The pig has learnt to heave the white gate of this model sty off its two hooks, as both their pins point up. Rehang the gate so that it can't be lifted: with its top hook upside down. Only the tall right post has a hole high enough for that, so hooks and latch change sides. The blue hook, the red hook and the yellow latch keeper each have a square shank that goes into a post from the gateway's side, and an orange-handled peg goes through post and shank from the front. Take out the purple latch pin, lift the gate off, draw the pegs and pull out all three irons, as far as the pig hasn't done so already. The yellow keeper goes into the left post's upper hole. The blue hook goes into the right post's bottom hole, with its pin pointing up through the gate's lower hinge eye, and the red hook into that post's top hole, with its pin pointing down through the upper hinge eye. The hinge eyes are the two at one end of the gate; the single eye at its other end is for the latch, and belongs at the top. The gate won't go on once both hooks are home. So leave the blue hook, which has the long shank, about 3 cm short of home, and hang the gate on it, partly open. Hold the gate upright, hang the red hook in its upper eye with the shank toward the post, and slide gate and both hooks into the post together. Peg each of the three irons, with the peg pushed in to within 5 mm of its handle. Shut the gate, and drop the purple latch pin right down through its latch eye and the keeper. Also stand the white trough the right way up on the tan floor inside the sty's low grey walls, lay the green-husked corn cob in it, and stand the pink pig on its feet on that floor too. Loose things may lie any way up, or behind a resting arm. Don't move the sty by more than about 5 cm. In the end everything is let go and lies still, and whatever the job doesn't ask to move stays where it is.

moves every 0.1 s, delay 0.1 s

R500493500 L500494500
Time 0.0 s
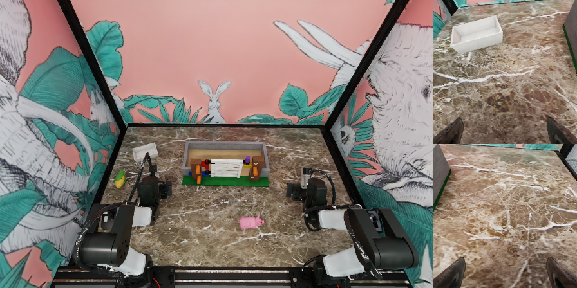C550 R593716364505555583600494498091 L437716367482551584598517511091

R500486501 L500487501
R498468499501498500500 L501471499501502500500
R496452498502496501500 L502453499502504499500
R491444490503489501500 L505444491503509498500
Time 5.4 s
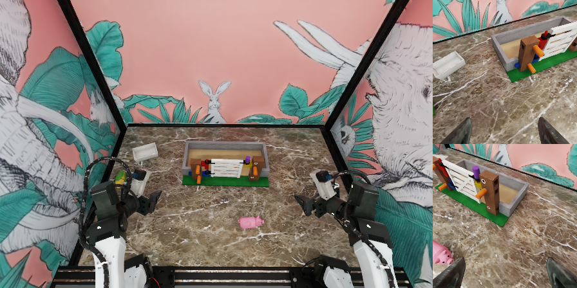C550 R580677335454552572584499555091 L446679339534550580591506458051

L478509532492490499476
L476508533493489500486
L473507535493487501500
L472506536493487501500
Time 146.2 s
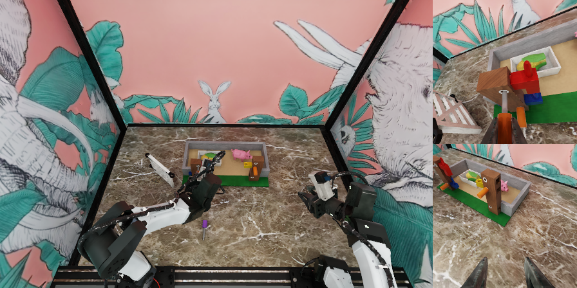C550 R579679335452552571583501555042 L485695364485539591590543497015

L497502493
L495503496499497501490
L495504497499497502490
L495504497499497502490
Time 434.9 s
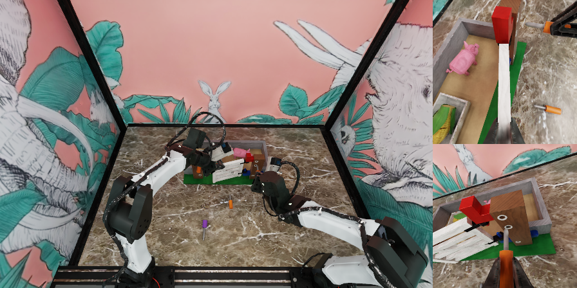C550 R542689360482547586594533502014 L510690367571566524525508404012

R496494506 L499501495
R497496503 L499501495
R498498501 L499501495
L499501495
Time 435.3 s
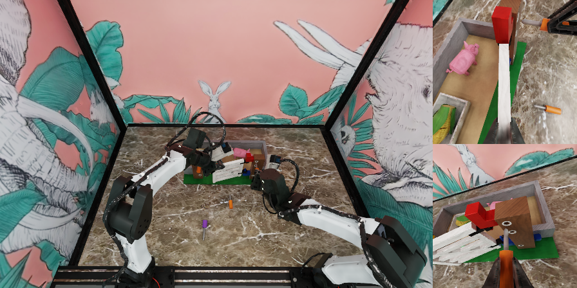C550 R541688362481546586594533503014 L510690367571566524525508404012

L499501495
L499501495
R500499501 L499501495
L499501495
L499501495
L499501495
L499501495
L499501495
L499501495
L499501495
L499501495
L499501495
L499501495
R501501502 L499501495
R502500503 L499501495
R502500503 L499501495
L499501495
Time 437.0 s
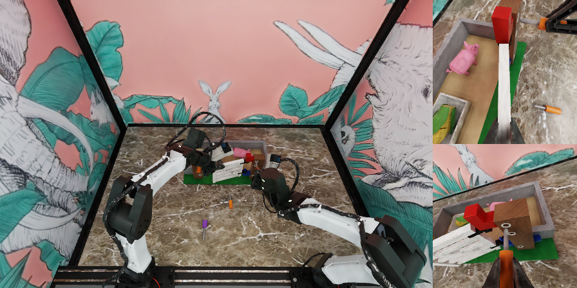C550 R542688363481547586594533503014 L510690367571566524525508404012

L499501495
L499501495
L499501495
L499501495
L499501495
L499501495
L499501495
R500499501 L499501495
R500500504 L499501495
R500500507502501500490 L499501495
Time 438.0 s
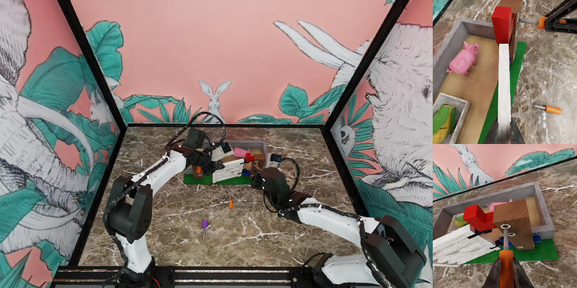C550 R542688363481547586594533503014 L510690367571566524525508404012

R500500507 L499501495
R500500500500500500490 L499501495
L499501495
L499501495
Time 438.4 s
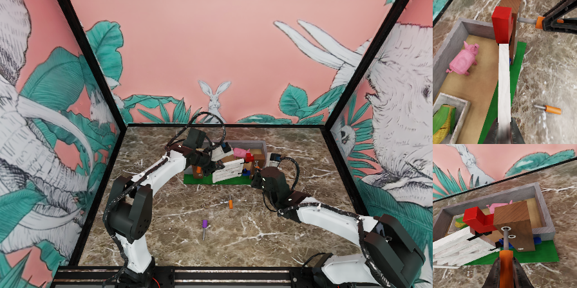C550 R542687363481546586594533503014 L510690367571566524525508404012

L499501495
L499501495
L499501495
R500500500 L499501495
L499501495
L499501495
L499501495
L499501495
L499501495
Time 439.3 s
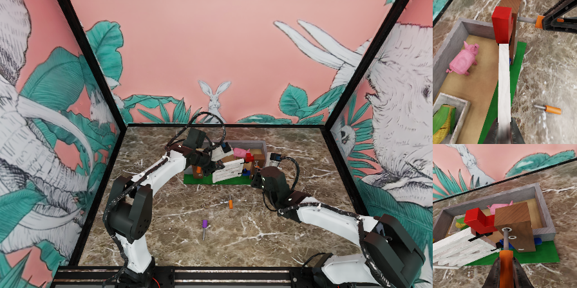C550 R542687363481546586594533503014 L510690367571566524525508404012

R500502499 L499501495
R500502499 L499501495
L499501495
L499501495
L499501495
L499501495
R501500500 L499501495
R501499501 L499501495
R501499502 L499501495
R501499503 L499501495
R501500503501500500490 L499501495
R501500503 L499501495
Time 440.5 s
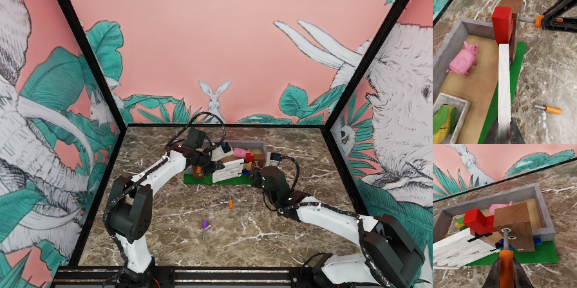C550 R542687364481547586594533503014 L510690367571566524525508404012

R500500504 L499501495
R500500505 L499501495
R500500505502500500490 L499501495
R500500505 L499501495
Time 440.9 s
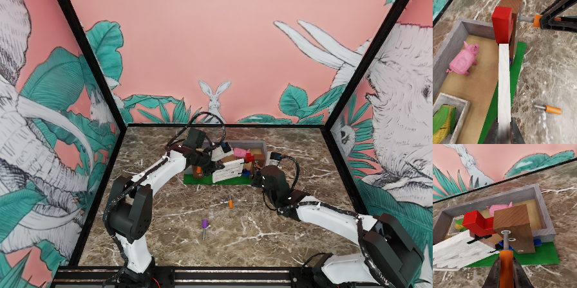C550 R542687365481546587594534503014 L510690367571566524525508404012

R500500505 L499501495
R500500505 L499501495
R500500507502500499490 L499501495
R500500508 L499501495
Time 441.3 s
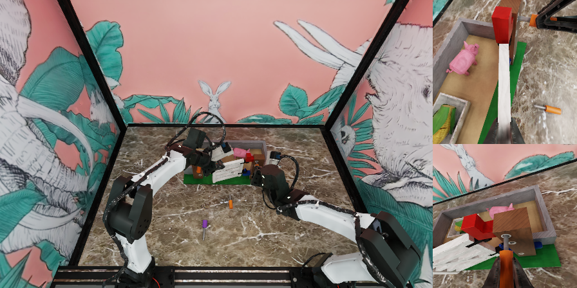C550 R542687366481545587594534502014 L510690367571566524525508404012

R500500508 L499501495
R500500508 L499501495
R500501508 L499501495
R500501510 L499501495
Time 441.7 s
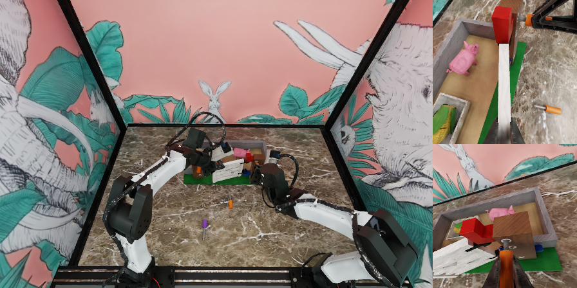C550 R542687367482545588594533503014 L510690367571566524525508404012

R500500500500500500490 L499501495
L499501495
L499501495
L499501495
R500500502 L499501495
R500500503500501500490 L499501495
R501500505501501500490 L499501495
R501500506502501500490 L499501495
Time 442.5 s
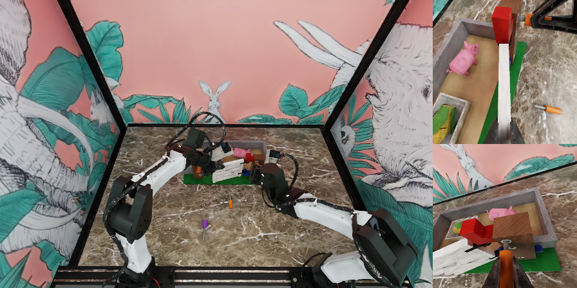C550 R542687367482545587595532503014 L510690367571566524525508404012

R501500508502500500490 L499501495
R501500509502499500490 L499501495
R501499510 L499501495
R500500500500500500490 L499501495
R500500500 L499502495
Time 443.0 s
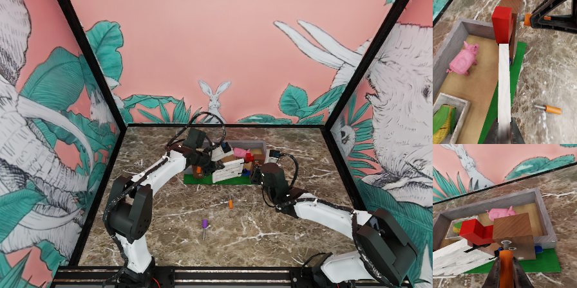C550 R542687368482545587595532503014 L510690367571566524525508404012

L499501495
L499501495
L499502497498501500490
L500503499498500499490
L500503501
L501504502497500499490
L501504502497500499490
L501504502
L501504502
L501503502
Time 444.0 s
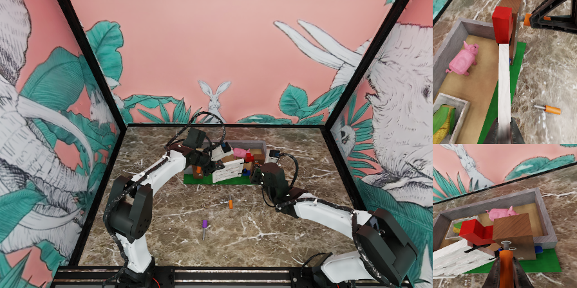C550 R542687368482545587595532503014 L510690368571566524525507403012

L501503502
L501503502
L501503502
L501503501
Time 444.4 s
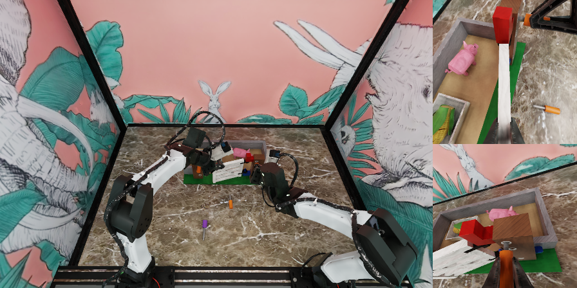C550 R542687368482545587595533503014 L510690368571566523525507403012

L501503501
L501503501
L500503501
L501503501
L501503501
L501503501
L501503501
L501503501
L501503501
L501503501
L500502501
L500502501
hold
L500502501
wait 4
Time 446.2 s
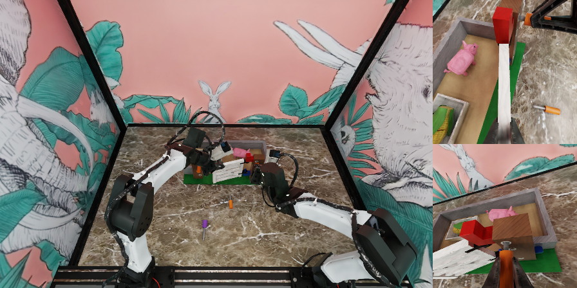C550 R542687368482545587595532503014 L510690368572566522525506403012

hold
R500500501
R500500503
R500500504
R500500505
R500500506
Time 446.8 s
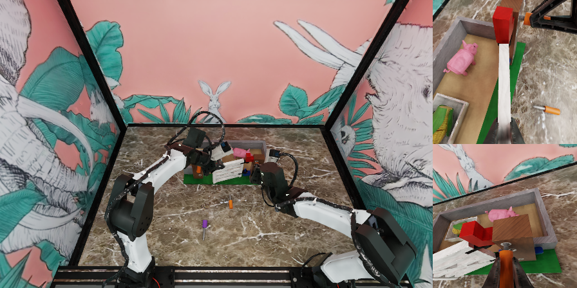C550 R542687368483545588595532502014 L510690368572566522525505403012

R500500507
R500500507
R499500507
R499500506
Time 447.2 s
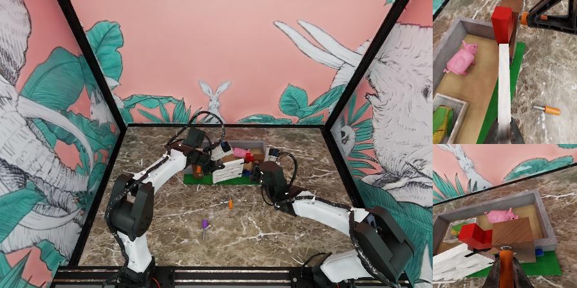C550 R542687370483545588595531502014 L510690368572566522525505403012

R500500505
R500500504
R499500503
R499500503
R500500503
R499500503
R500500503
R500500503
R499500503
R499500503
R500500503
R500500503
R500500503
R499500503
R500500503
R500500503
R499500503
R500500503
R500500503
R499500503
R499500503
R500500503
R499500503
R500500503
R499500502501498501540 L500501498500501500514
R500500500501498501540 L500503497499502501500
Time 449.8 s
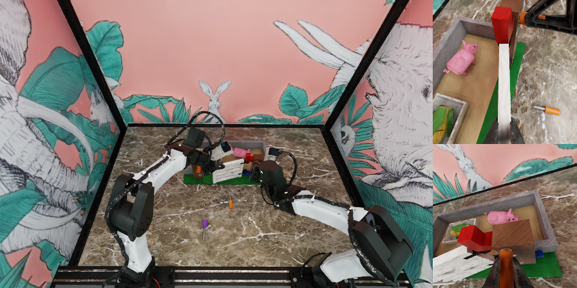C550 R542687370484545588595531502024 L511690368572566522525505403012

R499500500501498501531 L499504496498503501500
R497500499 L495505500498504502491
R497498495500497502500 L492505506499504502491
R497497492500497502500 L492503511500505502495
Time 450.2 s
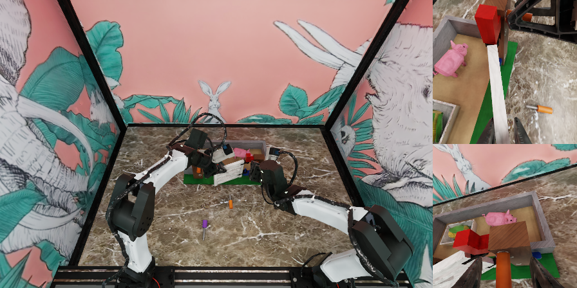C550 R543687371485545588595530501054 L511692366573567517521503402017

R497494484500497502500 L493501510500507501500
R499491476500497502500 L493501509500508501500
R494495466500497501500 L493501510500509500500
R489502460499497500500 L493501510500509500500
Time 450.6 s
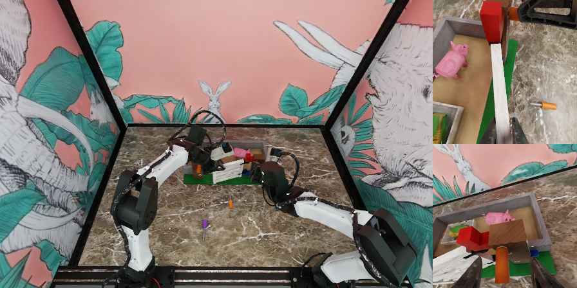C550 R543684367485543589595530501054 L511692368573567512513502401017

R483516459497497498500 L493500509500508500500
R482525461496498496500 L493500508500507500500
R485525467497499497500 L493499507500506500500
R486528469498500496500 L494499508501506500500
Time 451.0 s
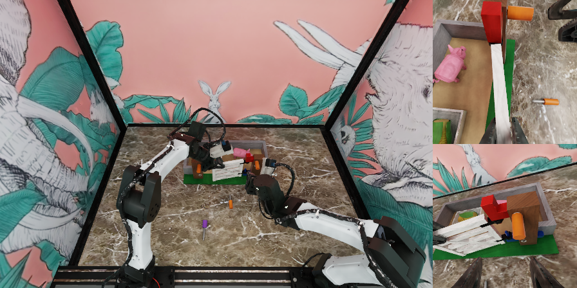C550 R536688355483544588596527505054 L510692370574567506506502400017

R486533469498500494500 L494499509501505500500
R483535469498499494500 L494499510501505500500
R483534470498499493500 L495498510501504499500
R484533472499500493500 L495498511501504499500
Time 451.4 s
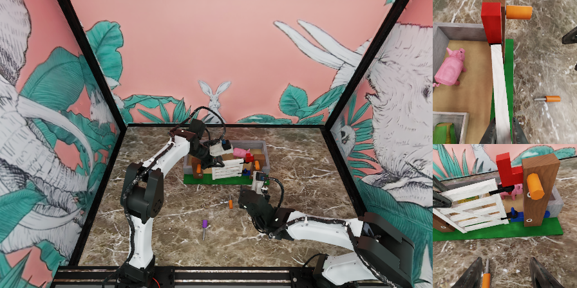C550 R530697346486547587598518506054 L511692371574567502500503400017

R485533473499500493500 L494498510501503499500
R484533475499500492500 L495497511
R484529478500500493500 L494497511501501499500
R484524482500500494500 L494497512
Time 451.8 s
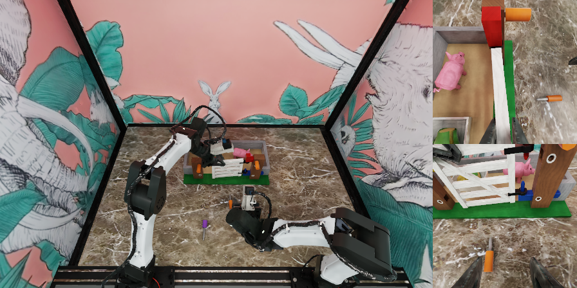C550 R524708337489549587599507508054 L511692372575566499496503400017

R488516487500500496500 L493497511502500500500
R491513491 L492498511
R493513494500501497500 L491497511
R493514494499500497500 L491498511
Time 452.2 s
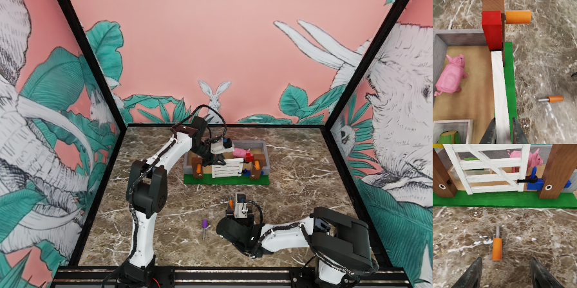C550 R520713335491548587600504508054 L512691373575566499495504400017

R494514494499499497500 L491498511
R495512494499499497500 L491499511
R495510495 L491498511
R495508498 L491498511
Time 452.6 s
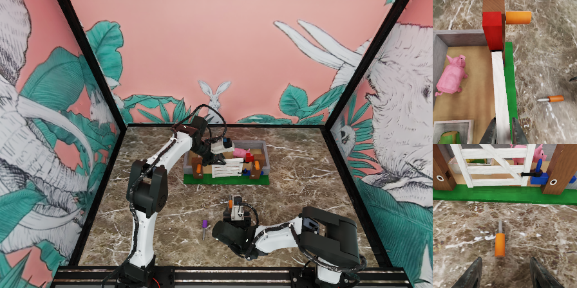C550 R518716334493548587600500508054 L512691373575566498494504400017

R497508500 L491498510
R498508501 L491498510
R498506501 L491499510
R499505500 L491499510
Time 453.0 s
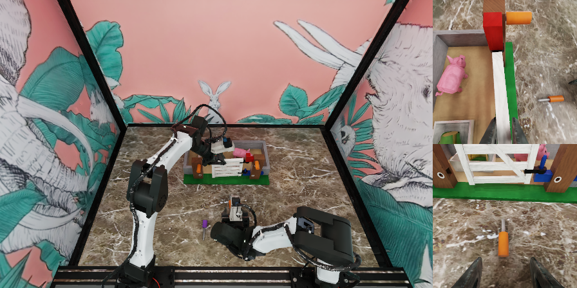C550 R517718335492548587600501508054 L512691373575566498494504400017

R499503499 L491499510
R499503499 L491499510
R500504499 L491499510
R500504499 L492499509
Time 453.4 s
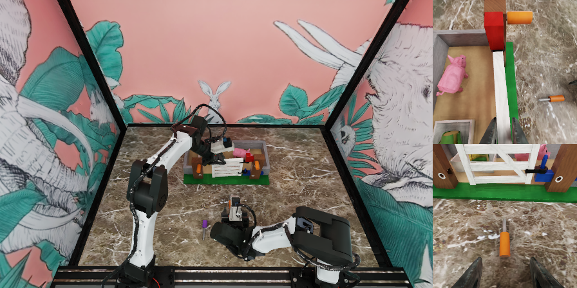C550 R517718335492548587600501508054 L511691374575566499495504400017

R500504499 L494499506
R501504498498499498500 L497499502
R500504498
R501504498
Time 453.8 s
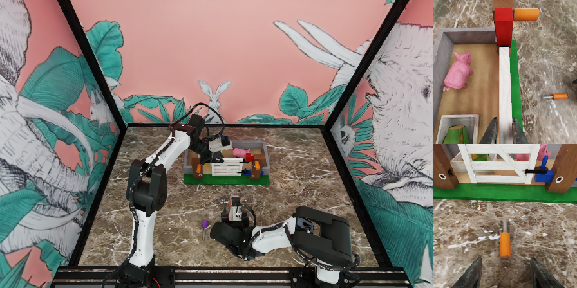C550 R517717335492548588600502508054 L510691376575566500496505400017

R502505499498499498500
R502506498498499497500
R502506498498499497500
R502506498498499498500
R502505498498499498500
R502505498498499498500
R502505498498499498500
R502505498498499498500
R502505498498499498500
R502505498498499498500
R502505498498499498500
R502505498
R501504498
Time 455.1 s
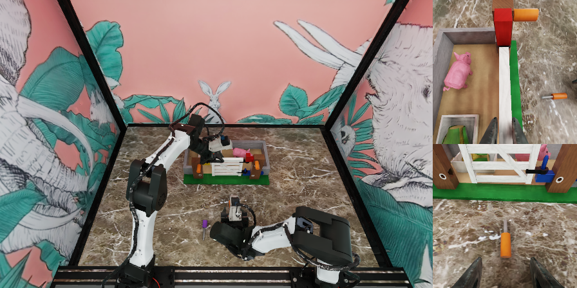C550 R517718335492548587600501508054 L510691376575566500496505400017

R501504499
R501504499
R500503499
R500503499
R500503499
R500503499
R500503499
R500503499
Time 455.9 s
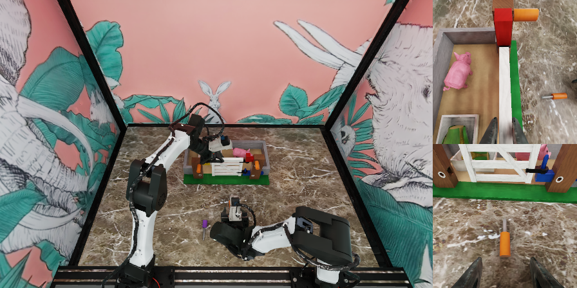C550 R517718335492548587600500509054 L510691376575566500496505400017

R500502499
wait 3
R500502501
R500502502
R500503505
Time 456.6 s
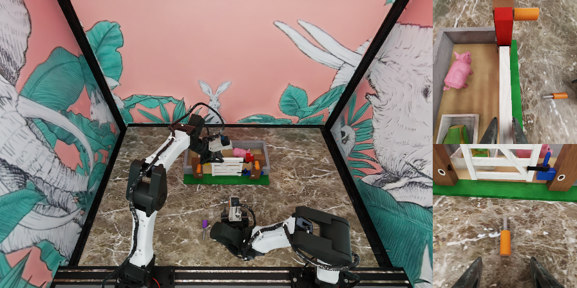C550 R517719334492549587600500509054 L510691376575566500496505400017

R499503507
R498502507
R497502507
R496501508500499502500
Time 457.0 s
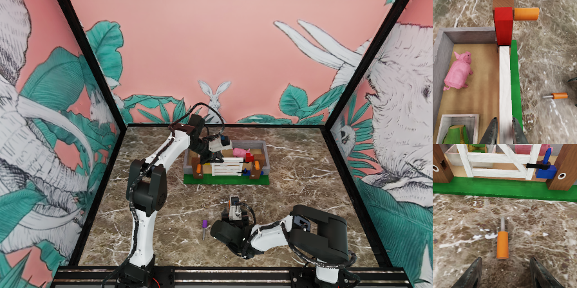C550 R518720336493550586600498509054 L510691376575566500496505400017

R496501508
R496501508
R495501508
R495501507
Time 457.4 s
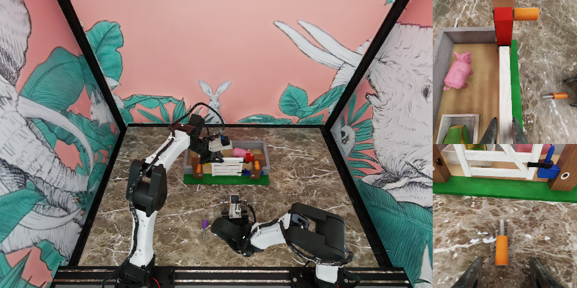C550 R518722338493551586600498509054 L510691376575566500496505400017

R494501508501499503500
R494500509501499503500
R494499509501500503500
R494499509501500503500
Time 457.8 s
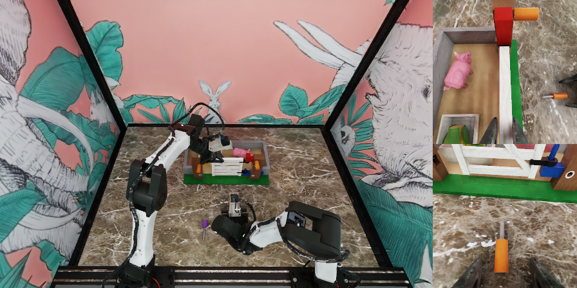C550 R518723340493551586600497509054 L510691376575566500496505400017

R493499509501500504500
R492498509501499504500
R493498508501499504500
R493499507501499503500
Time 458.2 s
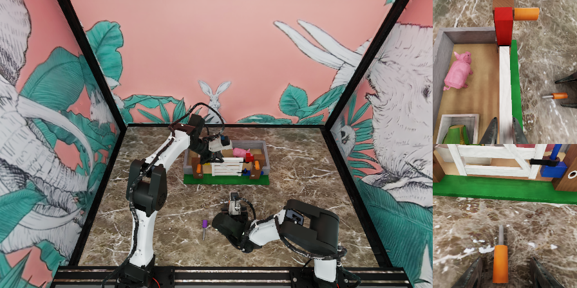C550 R518724342493551586600498509054 L510691376575566500496505400017

R494498505
R494498503
R495498502
R495498502
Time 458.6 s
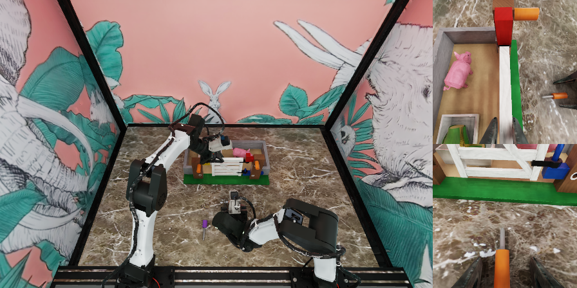C550 R517724343492551586600499509054 L510691376575566500496505400017

R495498502
R495498502
R496498502
R497498502
R498498501
R498498501
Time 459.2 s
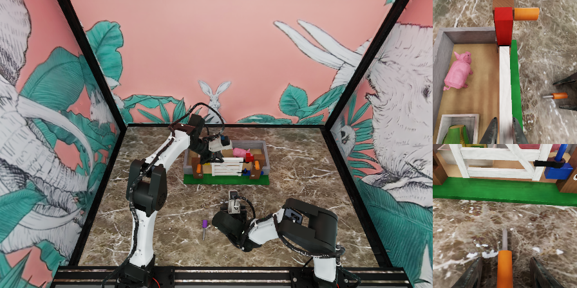C550 R517724343492551586599500510054 L510691376575566500496505400017

R498498501
R499498501
R499498501
R499498501
R499498501
R499498501
R499498501
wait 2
R500499500501500500460
R499499500501500500460
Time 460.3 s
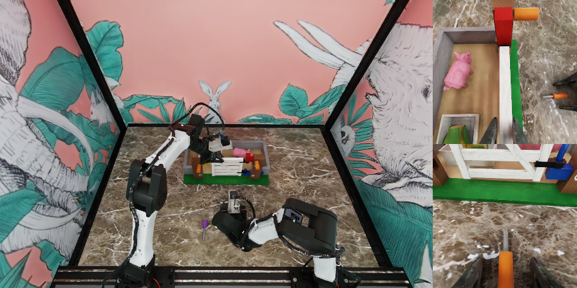C550 R516724343491550586599500510036 L510691376575566500496505400017

R500499500500500500464
R500500500500500500484
R501500500500500500487
R500500500500500500487
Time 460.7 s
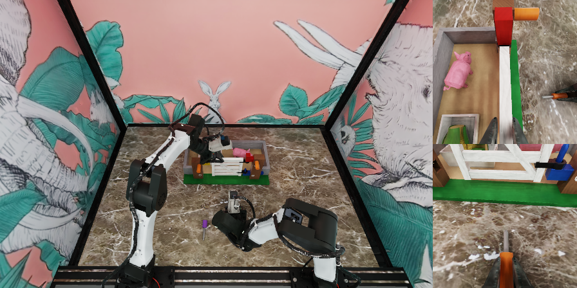C550 R516724343491550586599501510014 L510691376575566500496505400017

R500500500500500500487
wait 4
R500495499 L500500500500500499527
R500490500 L500500500500500499527
R505480501 L500500500500500499515
R510471503500501501490
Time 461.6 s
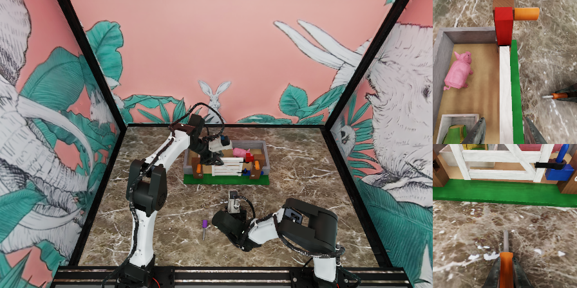C550 R516724343491551586599500510014 L509691376575566501496505400042

R522469508500501506490 L498498500
R532476510500501508490 L495495500
R539490511499501512490 L489488499
R535497511499499516490 L483480498
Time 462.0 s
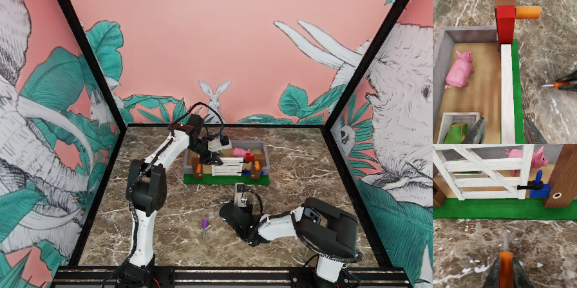C550 R525716347491550586600507506014 L508691376575566501497505400043

R525495512500498523490 L477471493501497499500
R517490513501498527490 L473464488501494498500
R503486509503497523490 L481469485501495497500
R499484508503497523490 L481466480501492497500
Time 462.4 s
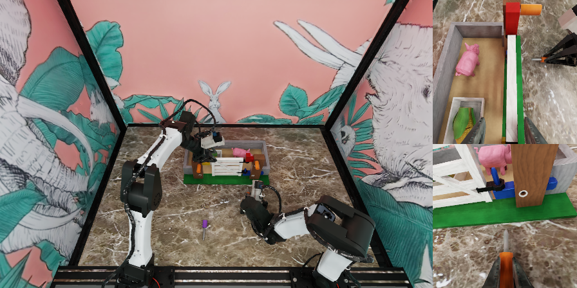C550 R536718352485550585597524503014 L500684377575566506502507400043

R501484508503497524490 L480468477501489496500
R504486507502498523490 L479472478500488496500
R509486509502500524490 L475470480502484495500
R506486508503499526490 L473472481504482495500
